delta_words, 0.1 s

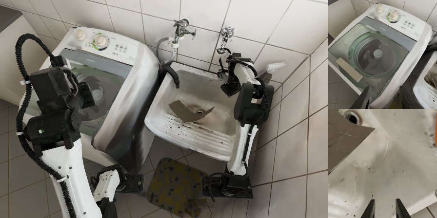R 351 820 532, 21 98 2, 86 -20 48, 27. L -275 464 321, -25 59 76, 95 1 30, 39. Camera 1140, -1 88 48, 100 1 0

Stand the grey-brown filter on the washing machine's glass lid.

R left 17 down 3 near 8 tipnear 1 cw 14 tipleft 8 open 6 L right 0 open 1
